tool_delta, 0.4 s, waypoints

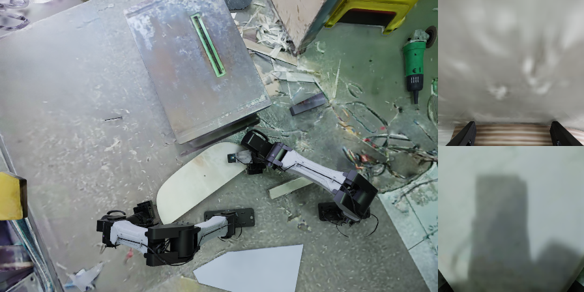R 116 1057 55, -34 94 -3, -9 0 100, 91. L -241 1057 -167, 34 94 9, -29 2 96, 72. Camera 1072, 0 100 10, 100 0 0

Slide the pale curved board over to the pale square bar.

R473497483499503504493 L452514512499491503501
